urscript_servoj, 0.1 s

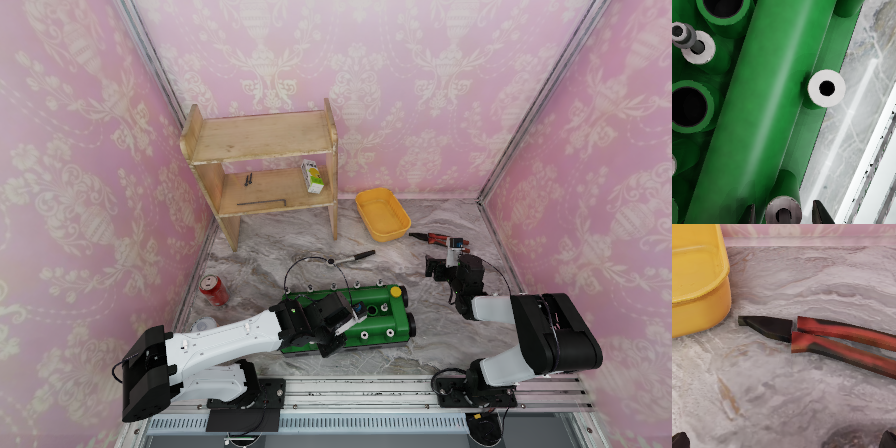R joints 3 87 22 39 1 2, 380 -289 89, 90 3 -44, 2 -100 -2, 95. L joints -64 68 46 -42 1 0, 119 60 116, 18 -39 -90, -90 -44 1, 30. Camera -122 66 885, 63 0 -77, 0 -100 0
servoj([0.0569, 1.5158, 0.3814, 0.6848, 0.0132, 0.0294]) # right
rq_move(0) # right
servoj([-1.1108, 1.1929, 0.7961, -0.7370, 0.0090, 0.0037]) # left
rq_move(175) # left

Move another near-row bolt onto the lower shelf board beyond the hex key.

servoj([-1.1121, 1.1848, 0.7966, -0.7488, 0.0043, 0.0022]) # left
